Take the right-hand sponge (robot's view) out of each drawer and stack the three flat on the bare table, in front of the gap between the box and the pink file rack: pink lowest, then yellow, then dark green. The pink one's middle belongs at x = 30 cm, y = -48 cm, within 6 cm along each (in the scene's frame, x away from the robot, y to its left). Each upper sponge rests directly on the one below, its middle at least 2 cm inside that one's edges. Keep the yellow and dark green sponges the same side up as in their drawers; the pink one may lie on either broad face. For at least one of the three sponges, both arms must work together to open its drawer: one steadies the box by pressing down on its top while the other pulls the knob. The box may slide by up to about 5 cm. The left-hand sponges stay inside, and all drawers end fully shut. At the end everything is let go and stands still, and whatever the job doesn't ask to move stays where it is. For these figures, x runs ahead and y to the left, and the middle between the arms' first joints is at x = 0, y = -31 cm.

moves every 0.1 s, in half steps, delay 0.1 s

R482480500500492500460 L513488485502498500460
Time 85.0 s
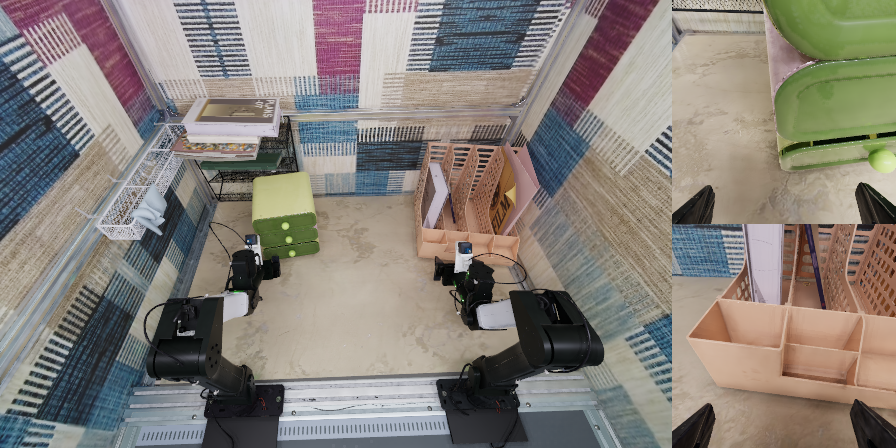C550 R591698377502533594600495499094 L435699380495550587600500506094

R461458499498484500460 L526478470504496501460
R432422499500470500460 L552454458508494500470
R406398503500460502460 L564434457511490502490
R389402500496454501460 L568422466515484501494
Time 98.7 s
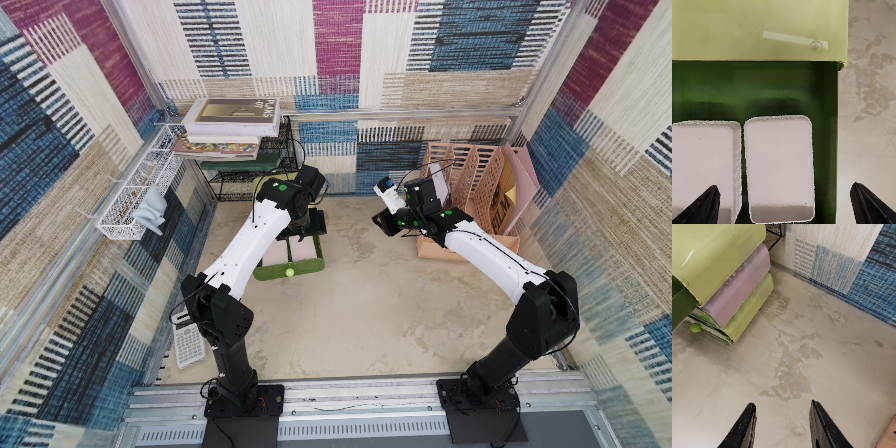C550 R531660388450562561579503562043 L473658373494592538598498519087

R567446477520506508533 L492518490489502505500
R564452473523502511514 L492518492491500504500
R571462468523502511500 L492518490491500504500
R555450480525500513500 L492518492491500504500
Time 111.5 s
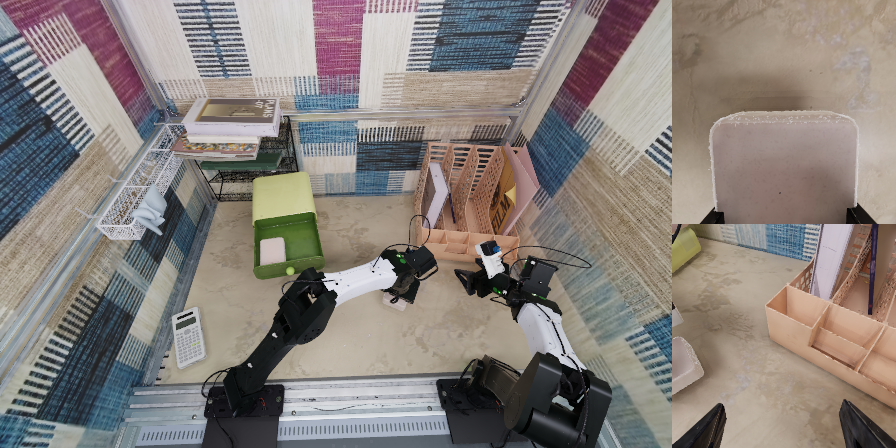C550 R594683360461548579589501545080 L547708353516594528590497457060

L523518495502508502500
L523516495502508500500
L522512497502508500500
L518506498502506500500
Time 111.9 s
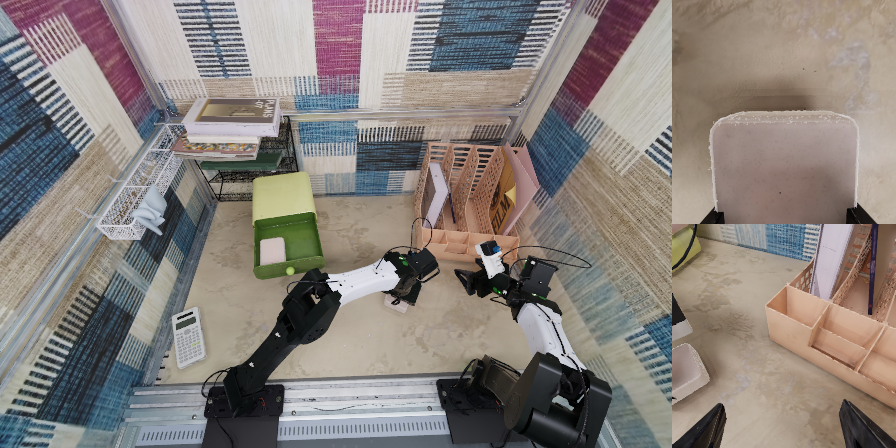C550 R594683360461548579589501545080 L548711352517595527589497455060

L516502500504506499500
L515500501504504499500
L514500499
L512500499
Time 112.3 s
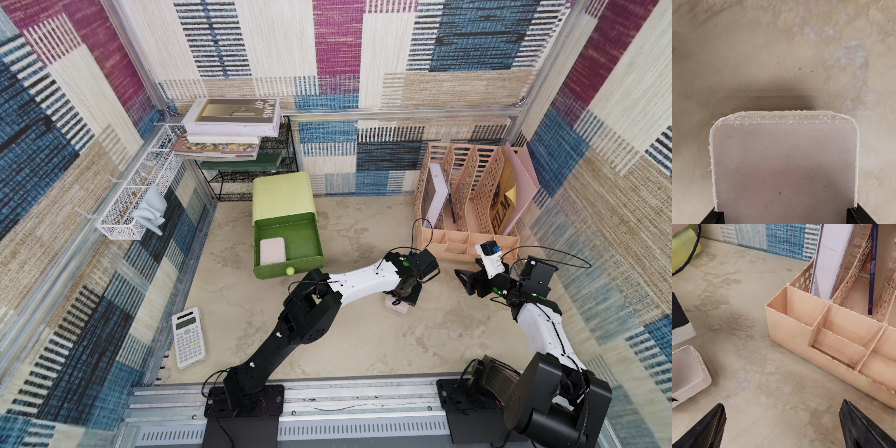C550 R594683360461548579589501545080 L549711352517595527589497455060

L512500499
L512500499
L512500499
L512500499
L512500499
L508500500
hold
L499500504
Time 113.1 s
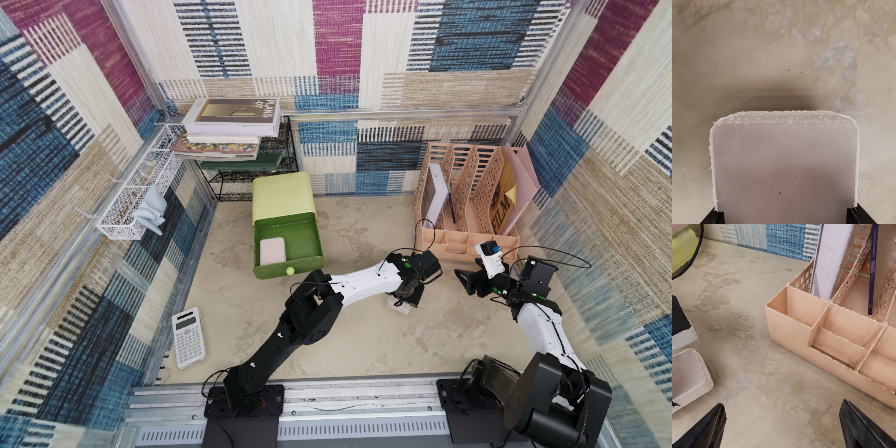C550 R594683360461548579589501545080 L551711352518595527588497453060

L499500504
L499500504
L499500504
L499500504
L499500504
L499500504
L499500504
L499500504
L499500504
L497500505
L497500505
L497500503
L498522502
L499544504
L497550503
L492552500
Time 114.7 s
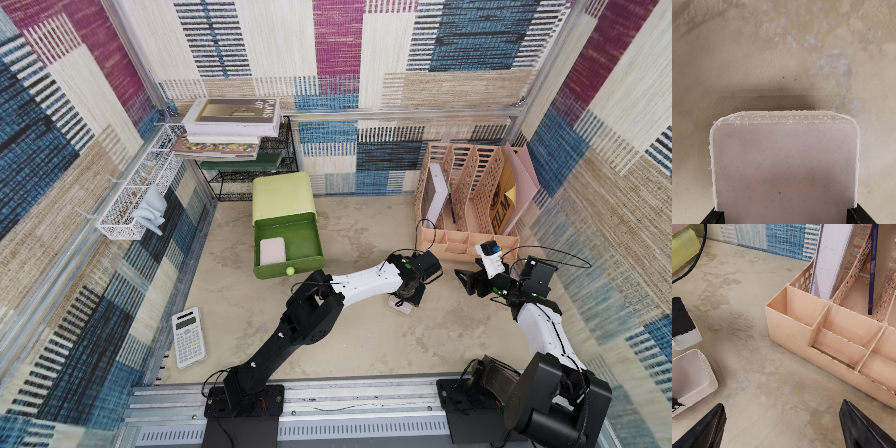C550 R594683360461548579589501545080 L552713352519594528588496453060

L491534498
L492518500
L492512500500500502522
L489512498499500504522
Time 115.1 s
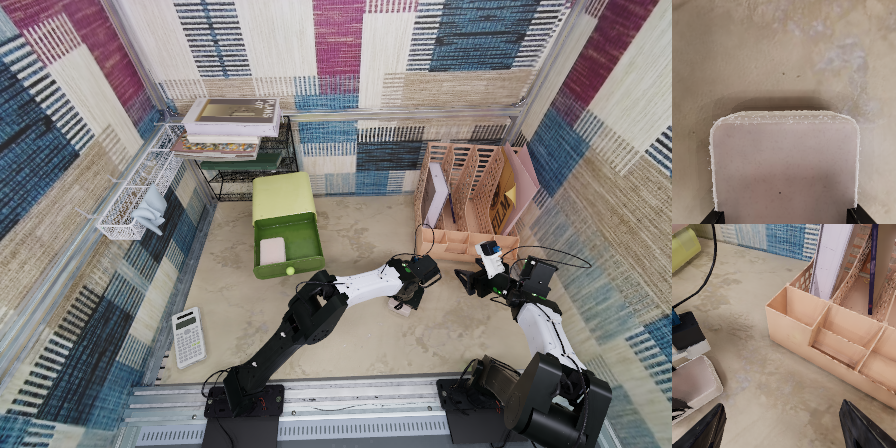C550 R594683360461548579589501545080 L552717352519594528588496453064

L487512497499500504513
L485514497
L485514497
L485514497
L485484497510498500500
L487456499523498495500
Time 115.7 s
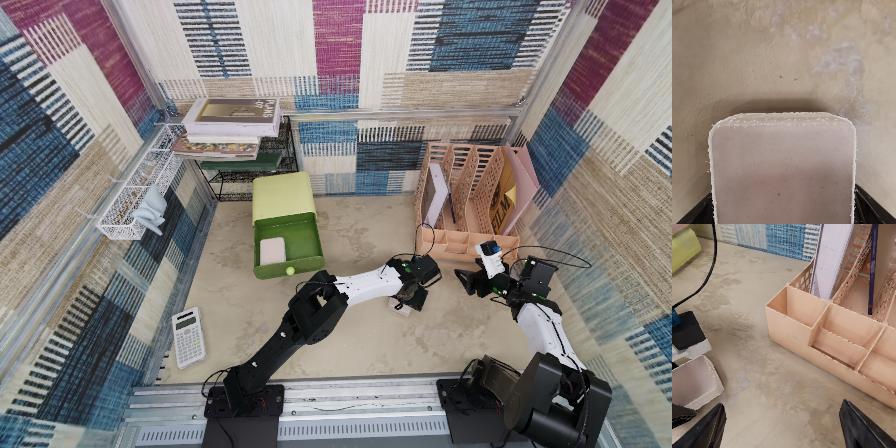C550 R594683360461548579589501545080 L553717353520594529588496453080

L485422499537498490500
L491388504545498482500
L484360510550492476495
L472346512552486474495
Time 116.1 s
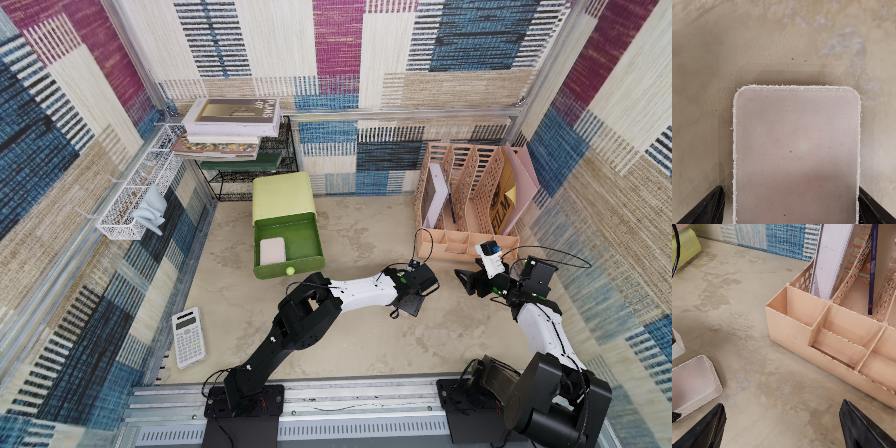C550 R594683360461548579589501545080 L548710349521588543587502452079

L449368511542478478494
L431398505531472485494
L420424501522470489494
L436444500514474491494
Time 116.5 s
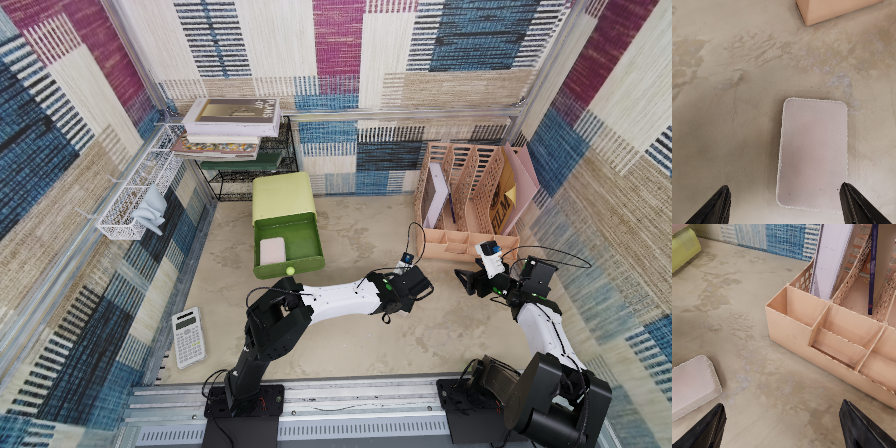C550 R594683360461548579589501545080 L541697349523579557591504458072

L433446494512474491494
L428444491512472491494
L411444485510470492494
L426448488510474492494
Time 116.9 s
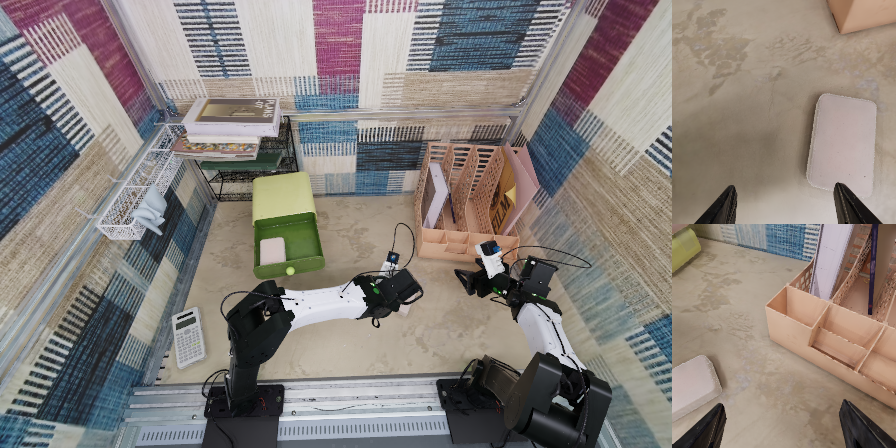C550 R594683360461548579589501545080 L531692348517576563595505468063

L424448488511474493494
L417454486511472495494
L403454481509470496494
L419458485507474496494
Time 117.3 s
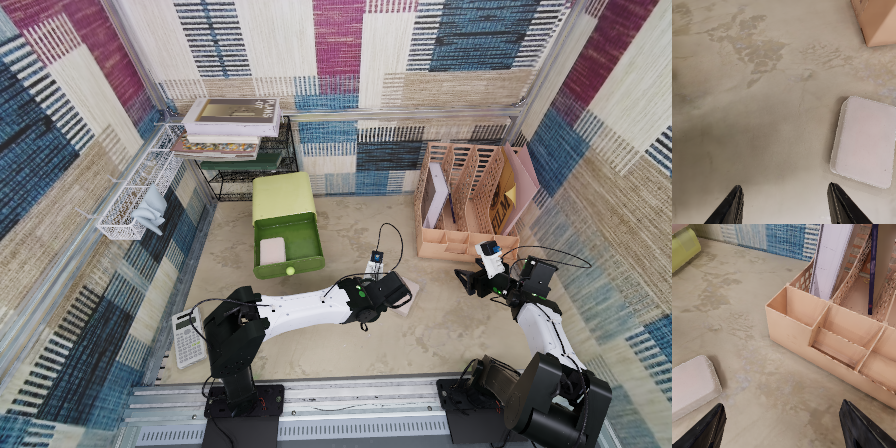C550 R594683360461548579589501545080 L520686346512573568598504479055

L419456485509474496494
L413460485510472498494
L397462480510470500494
L414464484508474498494
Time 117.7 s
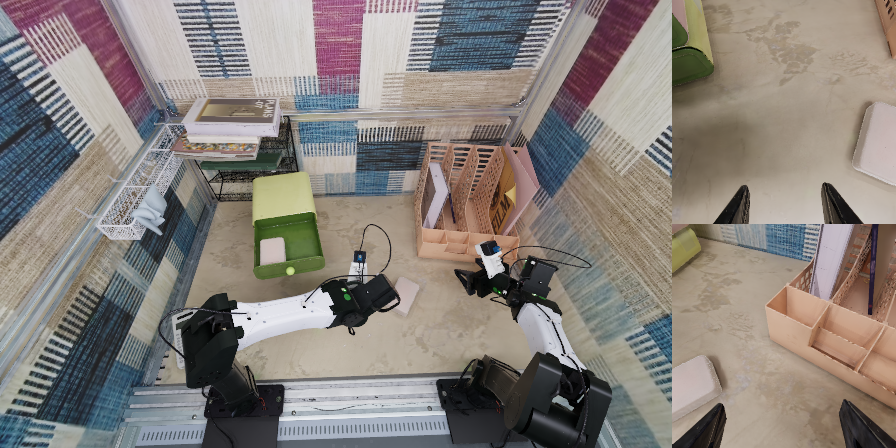C550 R594683360461548579589501545080 L509681344505570571599504490047

L414462484510474498494
L408464482510474500500
L395464479510470500500
L410466483508474500500
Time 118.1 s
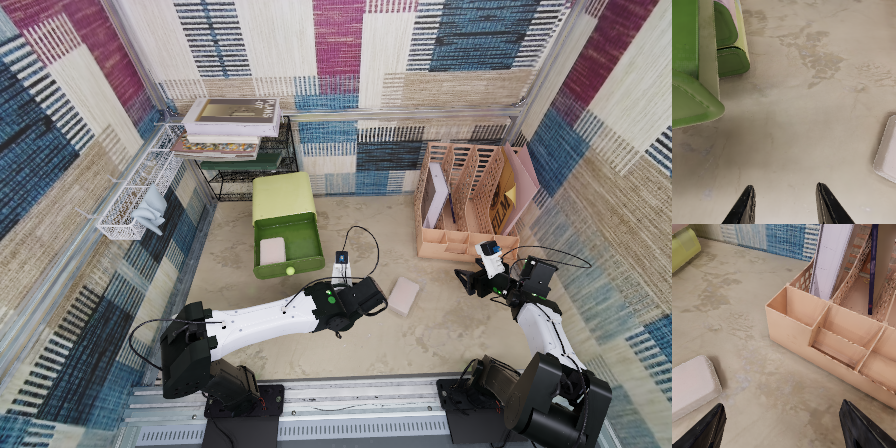C550 R594683360461548579589501545080 L499676341498568573600502500041

L408466494510474500500
L402468501511472502500
L404470503511472504500
L417472531513478503500
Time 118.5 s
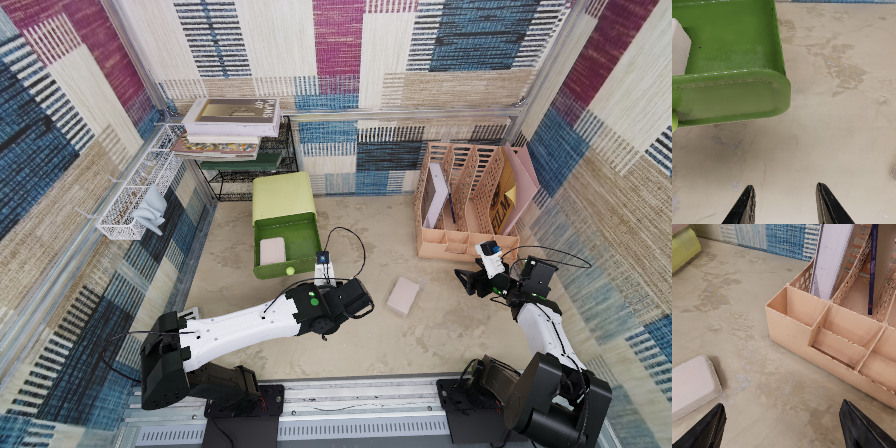C550 R594683360461548579589501545080 L488672340492565575599501510041

L433480556517486504500
L446486578518492506500
L464482586522498505500
L480474593525502503500
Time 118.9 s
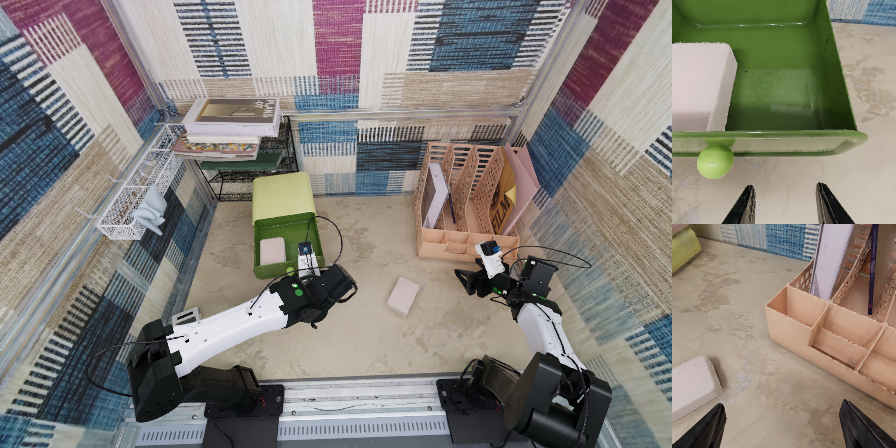C550 R594683360461548579589501545080 L478671348483561577598502520041

L486476593528504504500
L491480580525504503500
L494480581527504502500
L493478586529504502500
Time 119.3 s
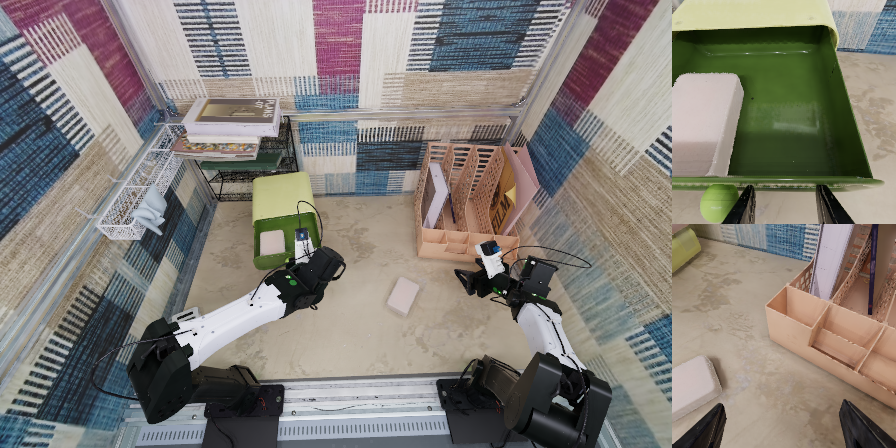C550 R594683360461548579589501545080 L474670361481552583598504520040

L493476586531504499500
L491474590533506499500
L492470592533506499500
L493468588533506499500
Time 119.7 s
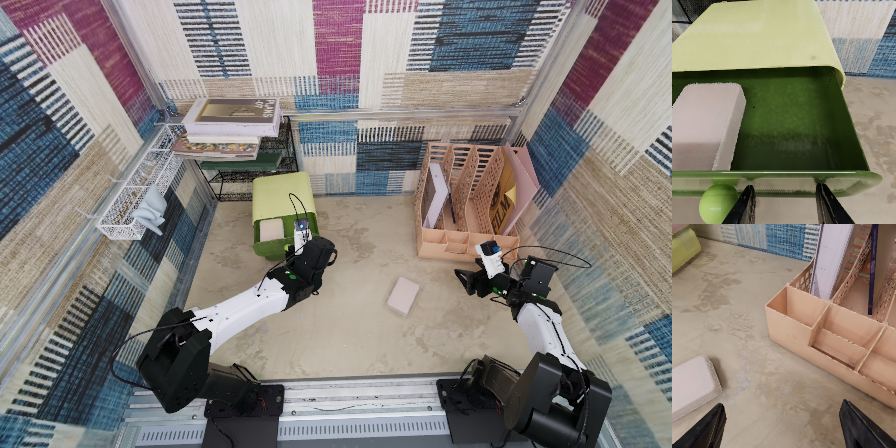C550 R594683360461548579589501545080 L472670374480542588598505520040

L495470585528506498500
L495470585526506496500
L494472583523506495500
L494466583521506495500
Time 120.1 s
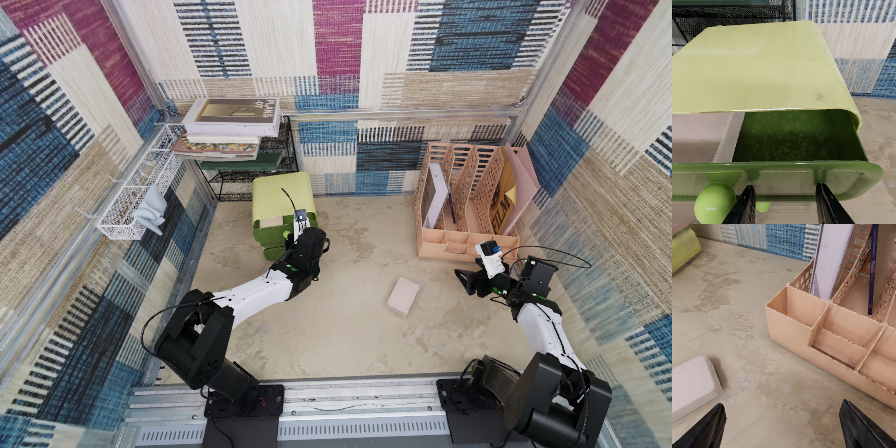C550 R594683360461548579589501545080 L470671386479535591598506520040

L498458564519506494500
L502456547517506492500
L506456527515506493500
L503456522514504491500
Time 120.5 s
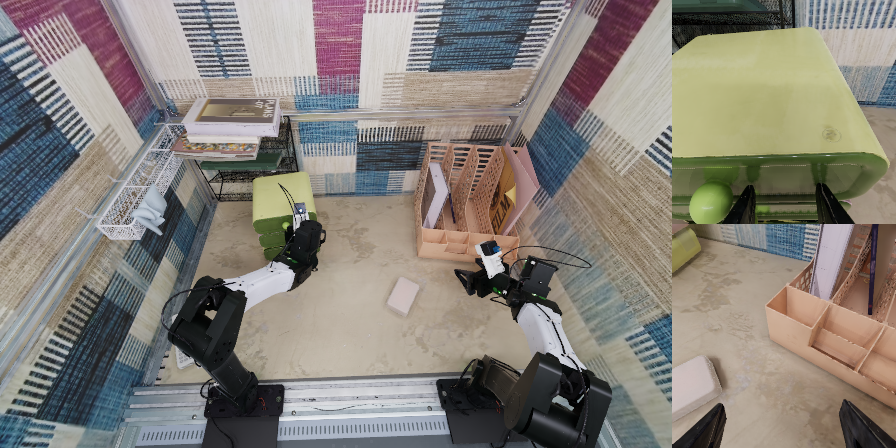C550 R594683360461548579589501545080 L468672393479532592598507520040

L506458501512502489500
L512462479508502488500
L514472452503502487500
L512482426497502488500
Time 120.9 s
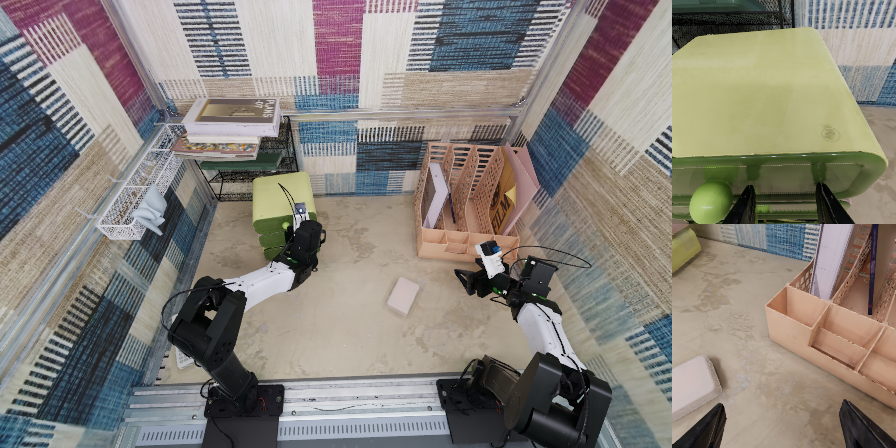C550 R594683360461548579589501545080 L470671392480533593598506519040

L504492425495500489500
L481522441492496492509
L461548455490494492509
L457558465488494494506
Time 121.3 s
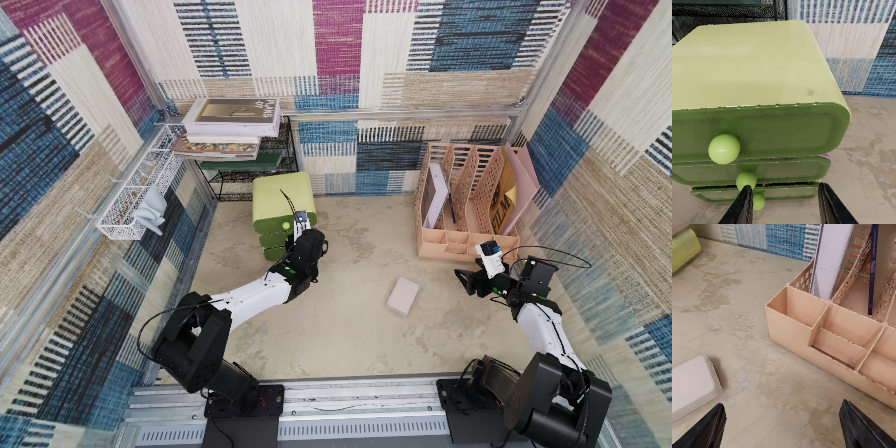C550 R594683360461548579589501545080 L470674382483537591598504517048

L459548474492496492500
L466530487497498488500
L472520492501500487500
L480510494503500487500
